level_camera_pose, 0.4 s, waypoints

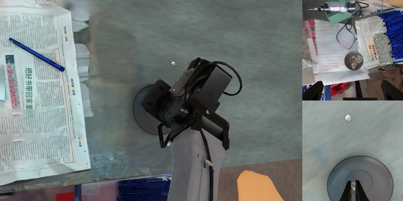R 315 679 107, 17 95 28, 84 1 -55, 8. L -443 406 -7, 5 90 44, 99 0 -11, 92. Camera 715, 39 91 14, 92 -40 0
R579670277517595528584501445008 L389602248505590544599500489092

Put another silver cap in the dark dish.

R579669275518595526582501443026
